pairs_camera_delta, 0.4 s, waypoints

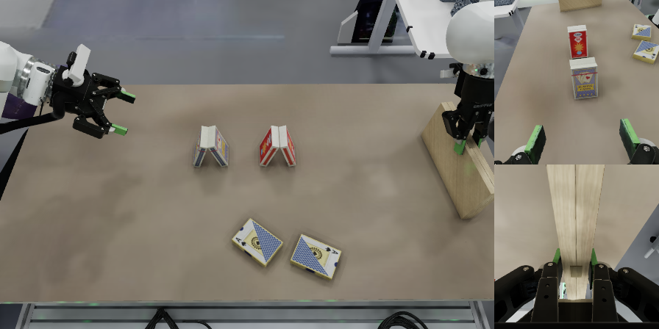R 481 -38 815, 6 84 54, 99 -11 7, 29. L -255 -107 831, 86 30 40, -4 84 -54, 88. Camera 778, 0 -54 -84

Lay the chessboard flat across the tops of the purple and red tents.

R: position x=-42 y=-18 z=-29 rotation rx=+5.0 ry=+1.3 rz=-5.9 grip=-29 | L: rotation rx=+0.0 ry=-0.1 rz=+0.0
